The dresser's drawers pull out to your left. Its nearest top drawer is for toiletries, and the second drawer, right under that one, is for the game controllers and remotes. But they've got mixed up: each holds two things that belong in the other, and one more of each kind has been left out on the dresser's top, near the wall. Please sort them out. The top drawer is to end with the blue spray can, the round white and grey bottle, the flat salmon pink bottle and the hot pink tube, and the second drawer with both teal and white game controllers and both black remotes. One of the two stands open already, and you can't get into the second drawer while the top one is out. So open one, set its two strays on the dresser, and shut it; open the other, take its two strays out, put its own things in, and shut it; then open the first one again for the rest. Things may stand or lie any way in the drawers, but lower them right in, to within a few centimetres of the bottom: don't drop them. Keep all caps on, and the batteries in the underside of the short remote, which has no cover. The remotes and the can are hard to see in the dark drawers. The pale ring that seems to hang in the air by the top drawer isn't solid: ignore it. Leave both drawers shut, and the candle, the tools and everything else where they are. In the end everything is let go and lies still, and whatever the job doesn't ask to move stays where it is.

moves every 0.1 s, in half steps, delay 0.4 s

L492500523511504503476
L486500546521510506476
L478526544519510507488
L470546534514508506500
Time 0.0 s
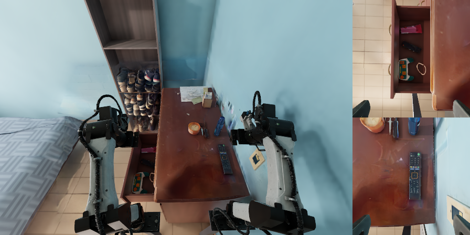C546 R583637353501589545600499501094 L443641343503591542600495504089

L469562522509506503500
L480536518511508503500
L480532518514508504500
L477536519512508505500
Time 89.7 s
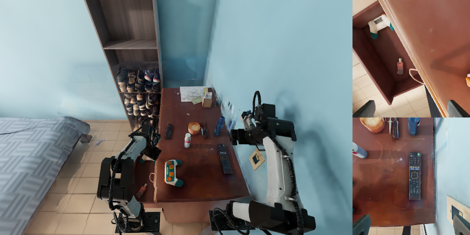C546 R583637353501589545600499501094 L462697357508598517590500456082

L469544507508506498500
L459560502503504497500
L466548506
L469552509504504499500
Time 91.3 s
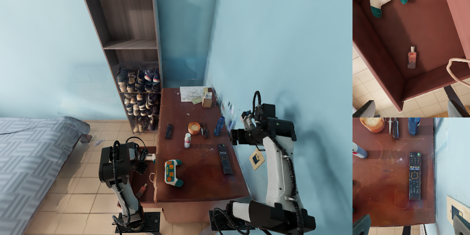C546 R583637353501589545600499501094 L437733349502599512590504457082

L480566502
L479582498501500502500
L482568495
L483566499501500502500
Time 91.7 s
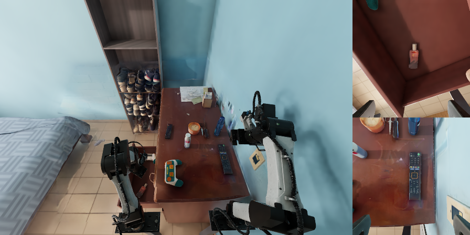C546 R583637353501589545600499501094 L434743348501599510590504457082

L481566506503502503500
L478580504501502504500
L479564508
L478562511503502503500
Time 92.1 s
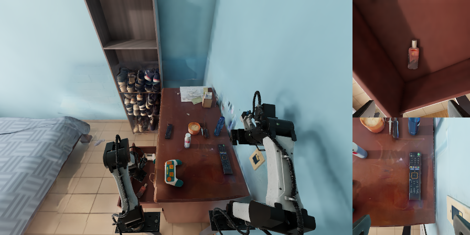C546 R583637353501589545600499501094 L432756344500600507591503458082

L477566513505502503500
L475582507502500501500
L482566503
L483566499498500501500
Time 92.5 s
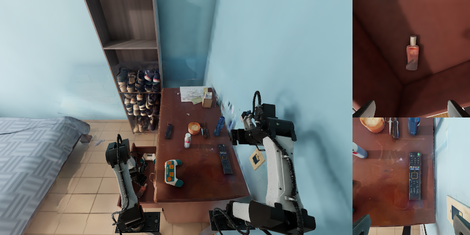C546 R583637353501589545600499501094 L431766341499600504590502457082

L484570501
L482582497498502501500
L487568491
L492558488495500497500
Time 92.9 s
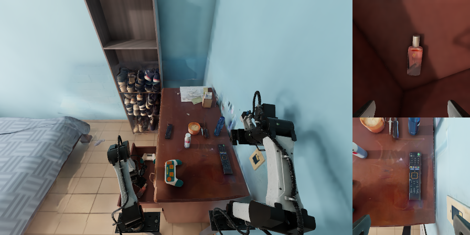C546 R583637353501589545600499501094 L429778340499600502591502458082

L496548493
L496546495497498497500
L500542487496498495500
L502536485494498495500
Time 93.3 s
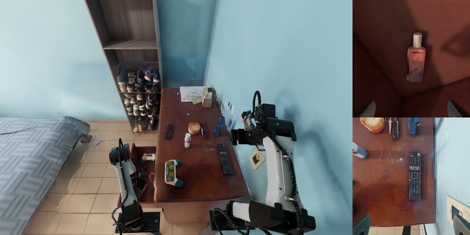C546 R583637353501589545600499501094 L427789339499600501591501458082

L502530487494498495500
L502526487494498495500
L502526487494498495500
L504526484494498495500
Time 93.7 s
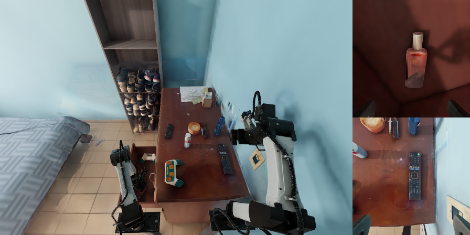C546 R583637353501589545600499501094 L426795338499600500591501458082

L505528482494498493500
L507522481494498493500
L506516484494498495500
L504510486494500495500
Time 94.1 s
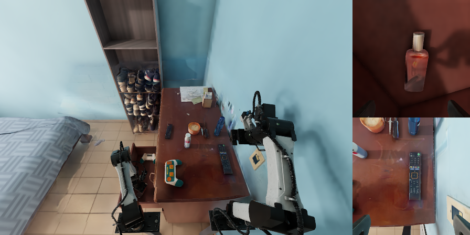C546 R583637353501589545600499501094 L426797338499600499591500459082

L504510486494500495500
L505510488494500495500
L504510486494500495500
L506508486494500495500
